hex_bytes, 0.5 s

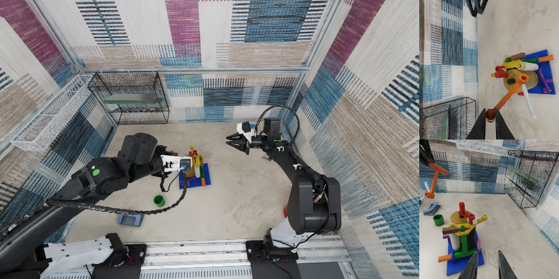R 78 541 427, -97 14 18, 17 -10 98, 21. L -130 482 312, 43 62 66, 0 73 -68, 10. Camera 794, -1 78 62, 100 1 0

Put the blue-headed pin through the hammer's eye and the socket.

7F481D7E37FD7F181EC297B56CA83D9137BE3D0FFF
